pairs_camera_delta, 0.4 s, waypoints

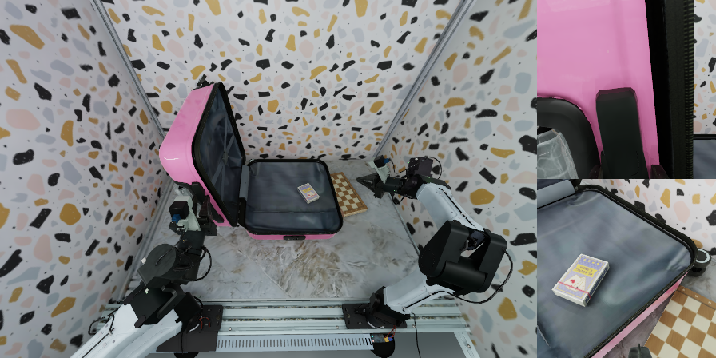R 365 4 758, -70 -16 69, 64 -58 51, 0. L -184 57 523, 2 -84 54, 100 0 -3, 28. Camera 802, 1 -64 -77

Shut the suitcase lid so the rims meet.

R: position x=+0 y=+0 z=+0 rotation rx=+0.1 ry=-0.1 rz=+0.0 | L: position x=+71 y=-1 z=+0 rotation rx=-0.6 ry=-8.6 rz=+15.7 grip=-28
